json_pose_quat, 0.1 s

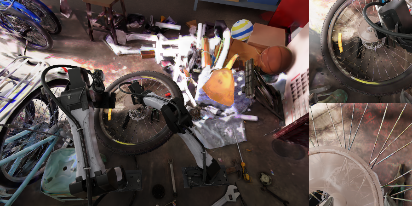R 515 126 188, 60 15 -79, 27 -96 2, 52. L 292 249 508, 57 -8 -82, -14 -99 0, 89. Camera -113 42 1089, 54 -2 -84, -5 -100 -1
{"right": {"position": [0.515, 0.126, 0.188], "rotation": [0.033, -0.936, -0.131, -0.324], "gripper": 0.052}, "left": {"position": [0.292, 0.249, 0.508], "rotation": [0.022, 0.952, -0.066, 0.299], "gripper": 0.089}}

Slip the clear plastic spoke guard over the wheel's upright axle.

{"right": {"position": [0.508, 0.118, 0.165], "rotation": [0.027, -0.943, -0.129, -0.306], "gripper": 0.047}, "left": {"position": [0.292, 0.248, 0.508], "rotation": [0.022, 0.952, -0.066, 0.298], "gripper": 0.090}}
